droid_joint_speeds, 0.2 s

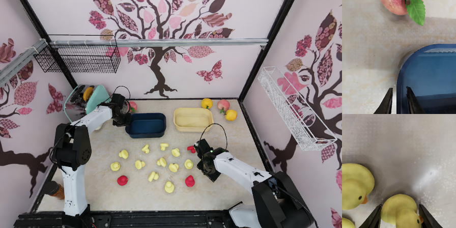R joints 24 80 39 -44 11 69, 211 -246 18, 15 -14 -98, -72 -69 -1, 55. L joints -11 127 102 -44 3 -12, 501 206 50, 34 -10 -93, 2 -99 11, 22. Camera -64 -53 796, 65 -1 -76, -2 -100 0

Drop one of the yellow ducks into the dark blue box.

[0.00, 0.00, 0.00, 0.00, 0.00, 0.00, 0.54, 0.00, 0.01, 0.00, 0.00, 0.00, 0.00, 0.88]
